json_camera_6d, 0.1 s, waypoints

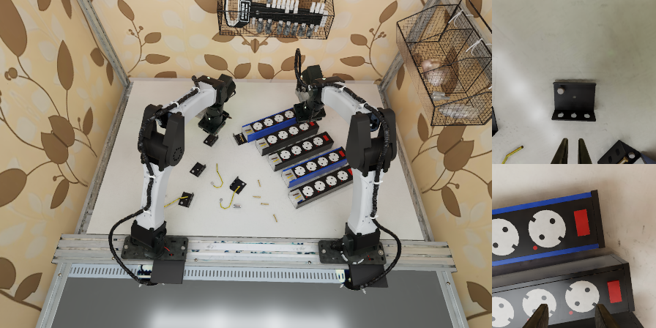R 215 -166 1017, -7 23 97, 97 -22 13, 40. L -123 -119 1009, -14 41 90, 53 -74 42, 10. Camera 884, 0 -50 -87
{"right": {"position": [0.215, -0.166, 1.017], "rotation": [-0.239, -0.949, 0.206, 0.968, -0.216, 0.125], "gripper": 0.040}, "left": {"position": [-0.123, -0.119, 1.009], "rotation": [-0.836, -0.536, 0.118, 0.531, -0.737, 0.417], "gripper": 0.010}}

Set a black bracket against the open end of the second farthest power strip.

{"right": {"position": [0.215, -0.162, 1.023], "rotation": [-0.242, -0.945, 0.219, 0.968, -0.218, 0.127], "gripper": 0.040}, "left": {"position": [-0.123, -0.119, 1.009], "rotation": [-0.834, -0.539, 0.119, 0.534, -0.734, 0.420], "gripper": 0.050}}
